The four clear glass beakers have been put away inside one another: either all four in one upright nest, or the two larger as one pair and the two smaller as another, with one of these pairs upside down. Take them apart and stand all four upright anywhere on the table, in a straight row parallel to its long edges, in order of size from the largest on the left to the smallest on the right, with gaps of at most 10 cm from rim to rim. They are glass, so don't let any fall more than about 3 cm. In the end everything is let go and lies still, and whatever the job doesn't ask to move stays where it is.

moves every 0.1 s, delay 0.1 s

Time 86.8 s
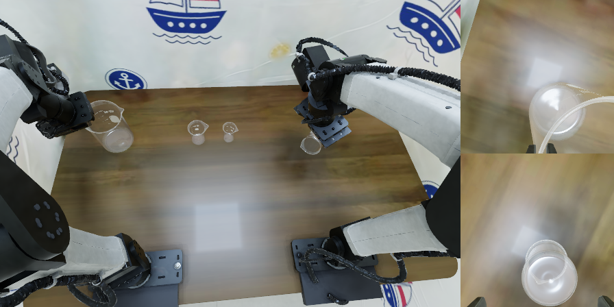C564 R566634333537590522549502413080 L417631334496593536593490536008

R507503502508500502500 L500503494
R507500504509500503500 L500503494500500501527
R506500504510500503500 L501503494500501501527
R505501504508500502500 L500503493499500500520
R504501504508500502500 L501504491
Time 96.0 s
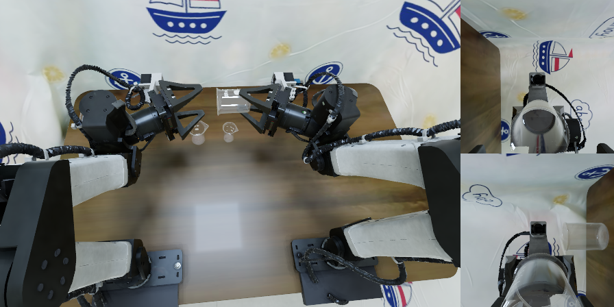C564 R509606334407499537499600501051 L490604334587499549500400498081

hold
hold
hold
hold
L505500500
L510499500499499501500
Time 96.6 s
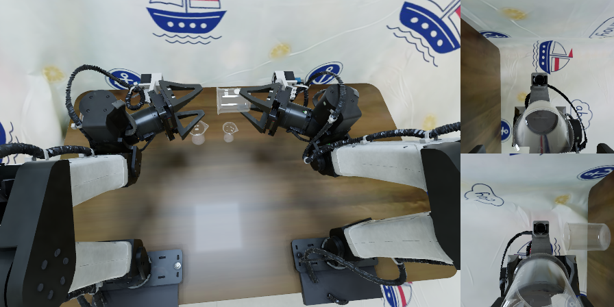C564 R509605334407498537499600502051 L490604334587499549500400498081

L516498500499497501500
L517496501500496501500
L515494502502495502500
L511497504502495502500
L508497505502495501500
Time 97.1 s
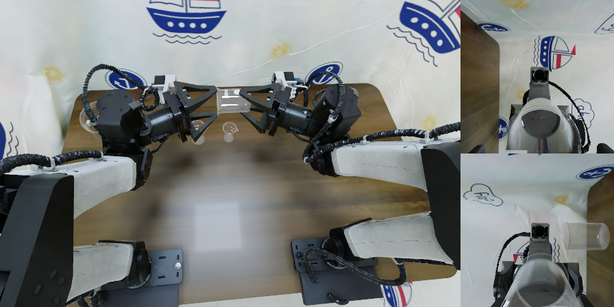C564 R509605334407499537499600501051 L497604333588501548501400501081

L506497505503495501500
L505496504503496501500
L505496504503497501500
L505496504503497501500
L503495503503498501500
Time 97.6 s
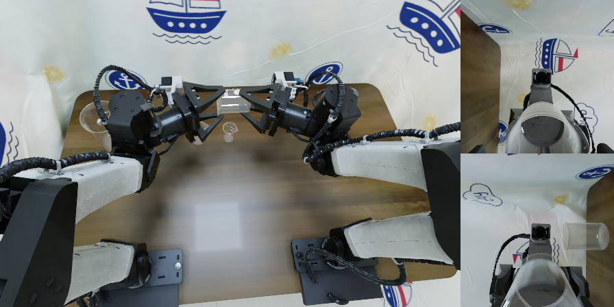C564 R509606334407499537499600501051 L501605333587502550501400501081

L501495504504498501500
L500495504504498501500
L500494504504498501500
L500494503504499501500
L499494503504499501500
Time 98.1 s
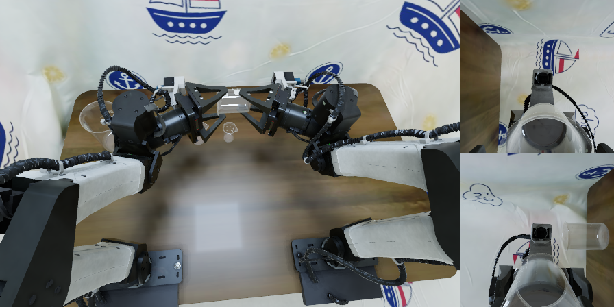C564 R509606334407499537499600501051 L502605333586502551501400502081

L499494503504499500500
L500494503504499500500
L500494503504499500500
L500494503504499500460
L500494503504500500460
L501494502503500500460
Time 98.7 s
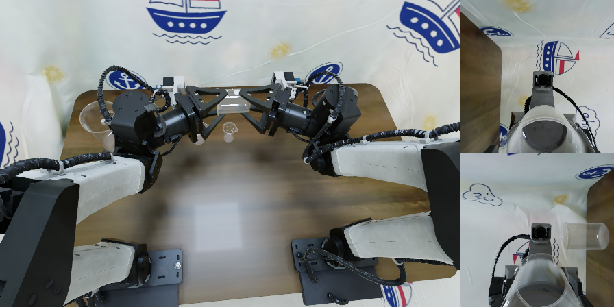C564 R509606334407499537500600501051 L502605334585502552502400501060

L501495502502500500460
L501496502502500500460
L501496502502500500460
L501496502
L501496501
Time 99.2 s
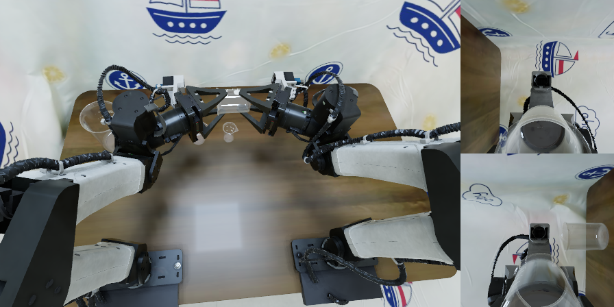C564 R509606334407499537500600501051 L502605334585502552502400500058

L501497501
L501498501
hold
hold
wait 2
R500502499499500500526
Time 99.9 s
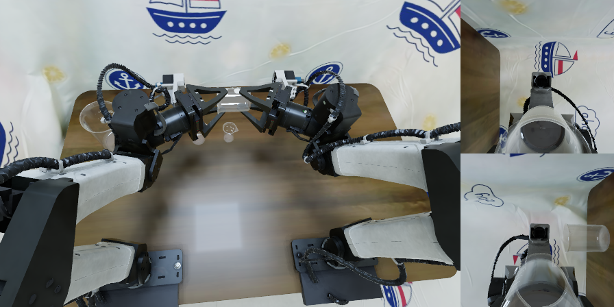C564 R509605334407499537499600503051 L502604334585501552502400499058

R501501499499500500526
R501502499499500500522
R502502499 L497502500
R513502501 L495504500
R523503502 L494505499
